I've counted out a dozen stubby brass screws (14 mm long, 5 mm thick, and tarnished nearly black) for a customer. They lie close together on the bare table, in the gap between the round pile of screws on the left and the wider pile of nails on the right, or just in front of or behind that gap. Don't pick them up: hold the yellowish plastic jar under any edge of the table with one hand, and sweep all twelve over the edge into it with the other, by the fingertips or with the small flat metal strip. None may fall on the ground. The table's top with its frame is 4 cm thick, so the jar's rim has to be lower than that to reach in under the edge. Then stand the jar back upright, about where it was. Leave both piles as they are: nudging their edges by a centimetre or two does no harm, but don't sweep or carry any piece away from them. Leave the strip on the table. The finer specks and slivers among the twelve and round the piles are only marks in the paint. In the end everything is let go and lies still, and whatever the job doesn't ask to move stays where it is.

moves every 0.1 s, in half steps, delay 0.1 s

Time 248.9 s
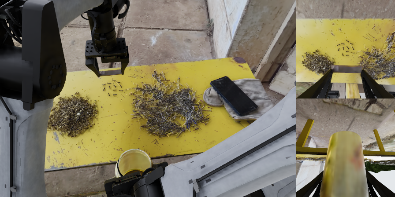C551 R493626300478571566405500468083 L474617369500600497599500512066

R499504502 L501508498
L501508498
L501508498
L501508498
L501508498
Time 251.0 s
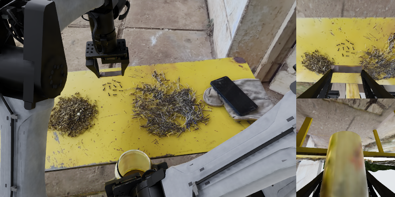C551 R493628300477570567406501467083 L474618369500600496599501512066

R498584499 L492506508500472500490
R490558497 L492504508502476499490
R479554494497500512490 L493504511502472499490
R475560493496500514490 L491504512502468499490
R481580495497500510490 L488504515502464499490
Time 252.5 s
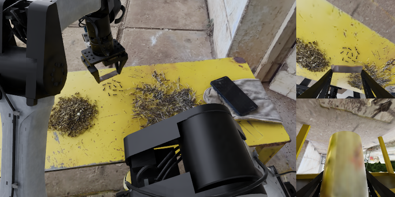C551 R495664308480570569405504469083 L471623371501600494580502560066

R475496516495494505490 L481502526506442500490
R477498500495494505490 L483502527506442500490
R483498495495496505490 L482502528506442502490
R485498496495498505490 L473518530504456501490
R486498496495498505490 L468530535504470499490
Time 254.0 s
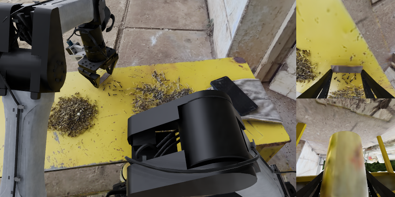C551 R492663310476571567406501466083 L465635379503600497553500585066

L493514504
L491510504
L491508502
L491504502
L492504500
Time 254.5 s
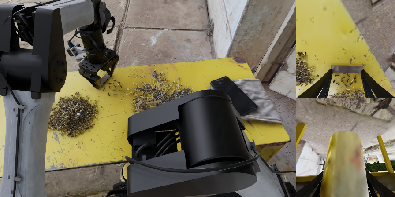C551 R492663310477571567406501466083 L465636379503600498553500585066

L492504500
L492504500
L491502502
L493502502
L496502501
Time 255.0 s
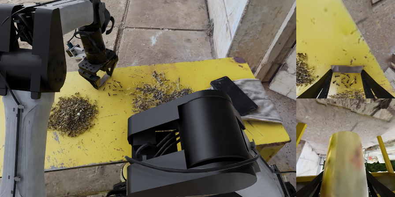C551 R492663310477571567406501466083 L464636379503600498552500586066

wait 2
L501502498
L503502497
L512502493
L520502489
L529502485
L532502479
L538502475
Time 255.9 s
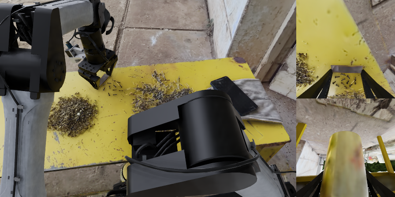C551 R492663310477571567406501466083 L464637379501600499550500587066

L543500470
L545500470
L545500470497502495490
L540500473495502495490
L535500476495502495490
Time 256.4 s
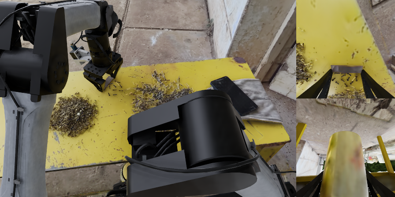C551 R492663310477571567406501466083 L468637376500600500550500587066

L530498479495502495490
L528496480495504495490
L527486482495520495490
L526478486495536495490
L524470494495550495490
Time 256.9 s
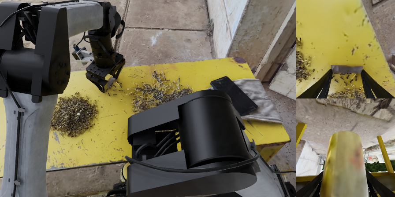C551 R492663310477571567406501466083 L470637375501600499553500585066

L522464504497556495490
L519466515499560498490
L514474516498562499490
L515482514496564501490
L513488512496564501490
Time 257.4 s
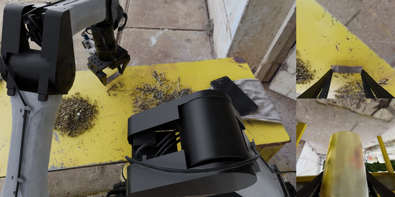C551 R492663310477570567406501466083 L473633380502600499576499564066

L512494511496564501490
L512496511496564501490
L510500509496564501490
L509500506498560501490
L507498498498548501490
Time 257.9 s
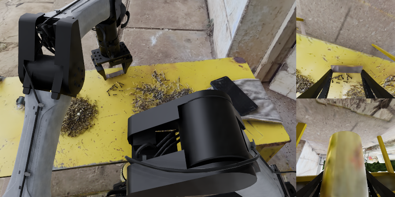C551 R492663310477570567406501466083 L474635384502600497593499536066

L507496498499548502490
L506498502502548501490
L507498504502544501490
L507498504502532501490
L507502504502522501490
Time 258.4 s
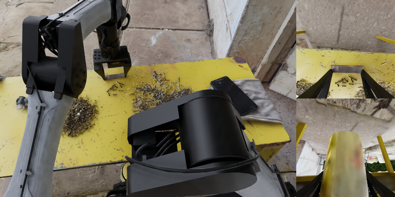C551 R492663310477570567406501466083 L473636384501600495599500514066

L508502502502514501490
L508502502502510501490
L508502502502508501490
L508502502502508501490
L508502502502508501490
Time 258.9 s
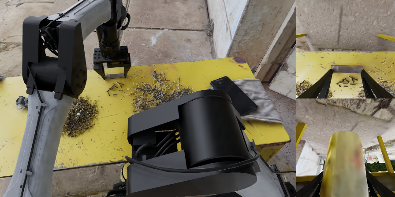C551 R492663310477570567406501466083 L473636384501600495599500511066

L508502502502508501490
L508502500502506501490
L508502500
L506502500
L505500497
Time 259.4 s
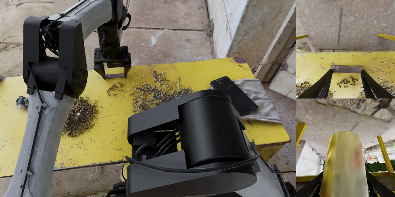C551 R492663310477570567406501466083 L473636384500600496600500508066

L505500495
L506500493
L508498486
L511496480
L512496476
L511494468
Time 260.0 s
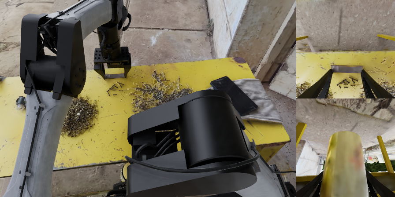C551 R492663310477570567406501466083 L474637384500600498600500508066

L510494461
L507494458494498500490
L505494456494498500490
L503494455494498500490
L502494451494496500490
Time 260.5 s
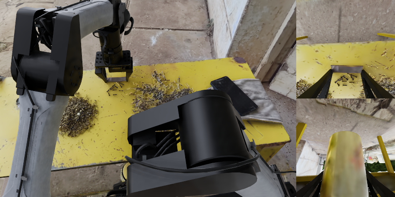C551 R492663310477570567406501466083 L475637379500600499600500506066

L502494451494496500490
L503494449494496500490
L503494449494496500490
L503494449494496500490
L503494449494496500490
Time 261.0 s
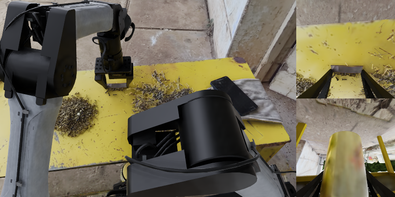C551 R492663310477570567406501466083 L476637372500600499600500505066

L501494449494496500490
L502494447492494500490
L502494447492494500490
L502494447494494500490
L500494444494496500490
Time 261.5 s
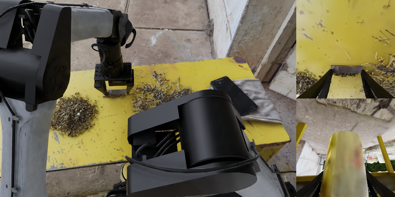C551 R492663310477570567406501466083 L477637365500600499600500506066

L500494444494496500490
L502494447494496500490
L501494449494494500490
L502494447492494500490
L500494446492494500490
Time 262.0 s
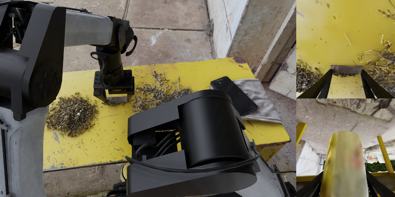C551 R492663310477570567406501466083 L477637358500600499600500505066

L500494444492496500490
L500494444492496500490
L502494445494496500490
L502494445494494500490
L500494444494494500490
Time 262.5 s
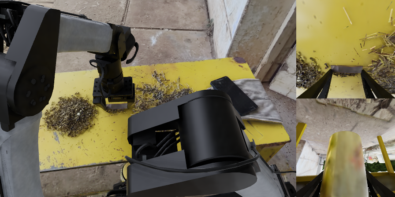C551 R492663310477570567406501466083 L478637351500600499600500505066

L500494446494494500490
L500494446492494500490
L500494446492494500490
L500494444492486500490
L499494442492478500490
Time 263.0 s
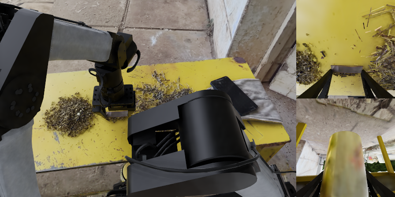C551 R492663310477570567406501466083 L478637344500600499600500506066

L499494442492464498490
L500496444492452498490
L504496445494444498490
L508498446494440498490
L510500447492438498490
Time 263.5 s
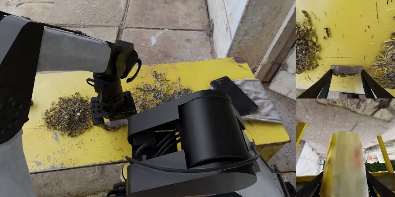C551 R492663310477570567406501466083 L479637337500600500596500528066

L512500447493438496490
L514500448491436496490
L516500446491436496490
L514500456491452496490
L514500460491454494490
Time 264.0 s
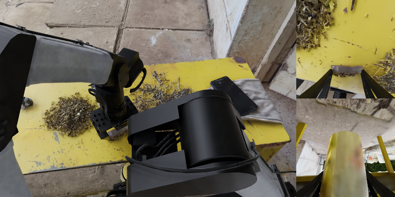C551 R492663310477570567406501466083 L481637331500600501583500556066

L514500462491456494490
L514500460491458494490
L513500464489468493490
L513500464489472493490
L516500463489476495490
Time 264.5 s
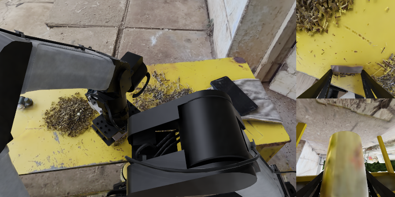C551 R492663310477570567406501466083 L482637329500600502571498571066

L519500459489476495490
L518500461489478493490
L513500466489482493490
L510500470489486493490
L507500473491490496490
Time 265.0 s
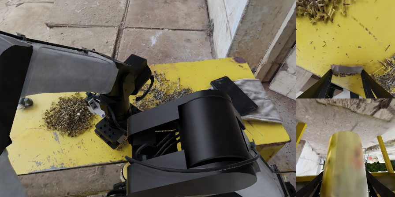C551 R492663310477570567406501466083 L484637327500600502565498576066

L507500473491492496490
L507500473491494496490
L507500475491494496490
L507500475491494494490
L505500474491494494490
L510500471491494496490
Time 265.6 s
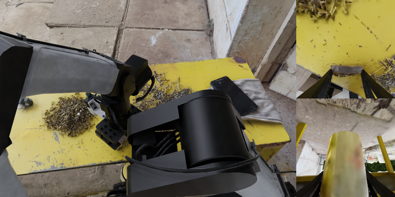C551 R492663310477570567406501466083 L484637327501600502564498577066

R502500501 L514502469489494495490
L520502464489494495490
L523502460489494495490
L525500459489494495490
L527502460489494495490
